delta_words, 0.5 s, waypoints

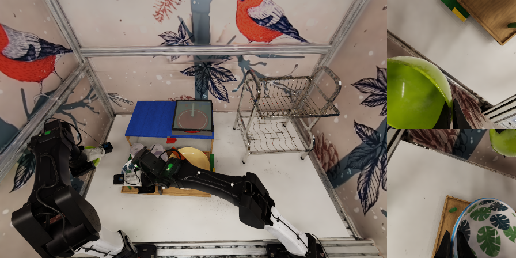R -237 659 273, -71 69 9, -16 -28 95, 7. L -419 618 318, -12 98 16, 58 20 -79, 4. Camera 797, -1 77 64, 100 1 0

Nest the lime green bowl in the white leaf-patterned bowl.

R right 1 down 3 near 1 tipnear 1 ccw 1 close 7 L right 0 tipaway 0 close 4
